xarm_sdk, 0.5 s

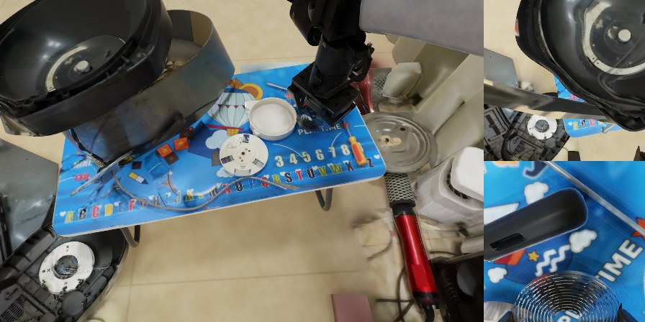R 435 -127 34, 8 -4 -100, -73 -68 -4, 66. L 279 353 313, 46 0 -89, 0 -100 1, 92. Camera 105 2 453, 46 3 -89, 3 -100 -2
right.set_servo_cartesian([434.8, -126.5, 33.9, -178.0, -4.9, -47.0])
right.set_gripper_position(607)
left.set_servo_cartesian([278.8, 353.3, 313.1, 179.6, -27.4, 0.4])
left.set_gripper_position(850)

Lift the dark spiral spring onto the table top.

right.set_servo_cartesian([444.4, -132.0, 12.0, -180.6, -5.9, -47.7])
right.set_gripper_position(585)
left.set_servo_cartesian([278.9, 353.3, 313.2, 179.6, -27.5, 0.3])
